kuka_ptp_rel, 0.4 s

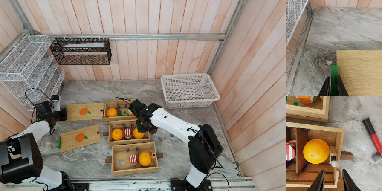R joints 43 97 77 -59 10 32, 276 -90 117, 25 0 -97, 17 -98 5, 32. L joints 20 88 47 1 12 11, 408 413 103, 76 6 -64, 6 -100 -2, 11. Camera -119 -62 882, 63 -1 -77, -2 -100 0

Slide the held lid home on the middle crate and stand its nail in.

R: PTP_REL {A1 0.12, A2 -0.40, A3 -1.20, A4 0.85, A5 0.51, A6 1.89}
R: GRIP(31.0)
L: GRIP(4.4)
